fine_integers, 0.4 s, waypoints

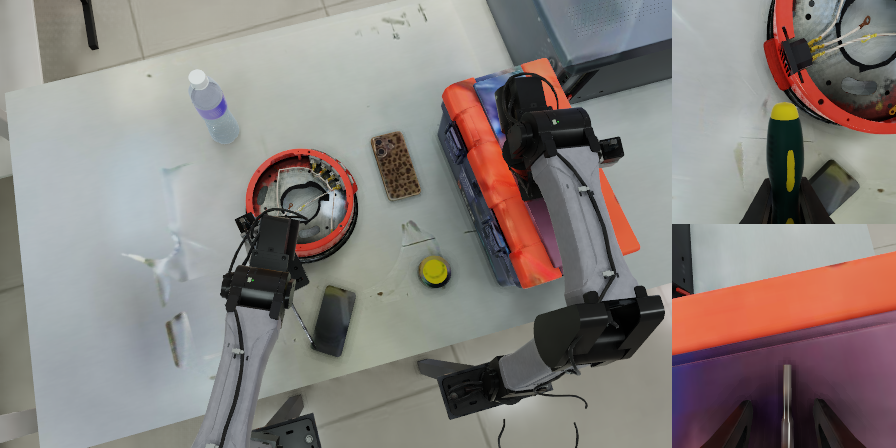R 326 -372 203, -4 -56 -83, -99 15 -5, 46. L 296 120 123, 24 1 -97, 20 -98 4, 19. Camera 153 49 949, 24 -7 -97, -26 -97 0
32639,-37207,20276,17269,-20346,5840,4631,29614,12034,12299,30856,3166,3746,1873

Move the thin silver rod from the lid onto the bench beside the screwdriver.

32450,-37007,19973,17343,-20331,5581,4614,26995,-3588,11598,28915,-1979,5690,0
